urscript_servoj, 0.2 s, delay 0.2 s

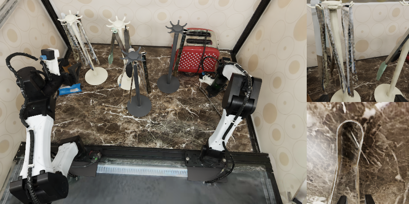R joints -11 115 80 -54 0 -53, 366 -372 27, 2 1 -100, 67 -75 1, 20. L joints 18 43 43 -9 32 5, 301 310 322, 96 -25 -14, -25 -97 1, 73. Camera -158 -40 862, 48 0 -88, 4 -100 2
servoj([-0.1878, 1.9999, 1.3986, -0.9464, -0.0047, -0.9202]) # right
rq_move(199) # right
servoj([0.3091, 0.7575, 0.7546, -0.1606, 0.5556, 0.0926]) # left
rq_move(51) # left

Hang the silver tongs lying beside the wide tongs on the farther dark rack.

servoj([-0.1895, 2.0104, 1.3733, -0.8995, -0.0065, -0.9309]) # right
rq_move(202) # right
rq_move(52) # left
